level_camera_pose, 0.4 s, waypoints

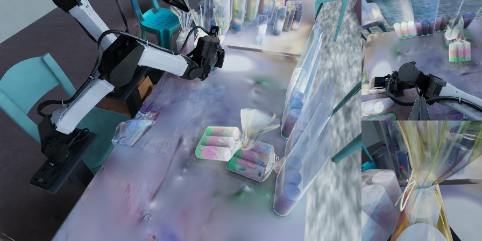R 103 532 840, 33 23 91, 93 5 -35, 40. L -7 291 697, 62 69 -37, -52 0 -86, 0. Camera 606, -6 75 66, 100 8 0
R526633460533523591593505465040 L498573424562569463448500414000

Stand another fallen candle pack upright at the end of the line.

R528630462536520591593502463000 L498573424562569463449500414000
